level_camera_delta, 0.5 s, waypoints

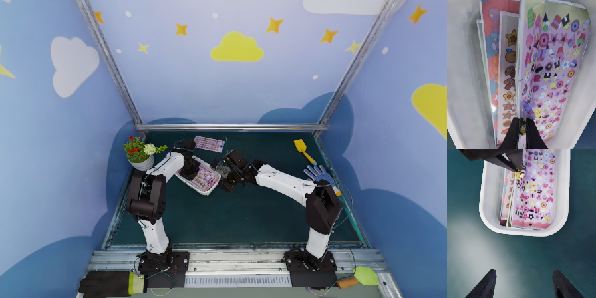R 6 761 430, -44 85 28, 53 0 85, 60. L -144 825 506, 14 97 21, 52 -26 81, 9. Camera 893, 1 77 64, 100 -1 0

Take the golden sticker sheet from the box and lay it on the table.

R500500500500500500501 L503459504501501499493
